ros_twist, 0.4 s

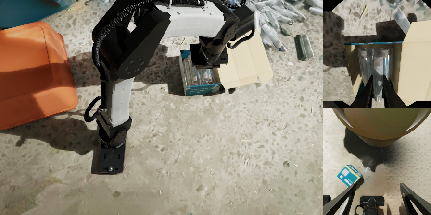R 277 -273 307, 44 0 -90, 1 -100 0, 94. L 263 459 74, -3 21 -98, 99 11 -1, 20. Camera 145 1 750, -1 42 -91, 100 3 0

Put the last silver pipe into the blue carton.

right_twist: {linear: {x: 0.000, y: 0.000, z: 0.000}, angular: {x: 0.00, y: 0.00, z: 0.00}}
right_gripper: {position: 0.094}
left_twist: {linear: {x: 0.000, y: 0.000, z: 0.000}, angular: {x: 0.00, y: 0.00, z: 0.00}}
left_gripper: {position: 0.008}
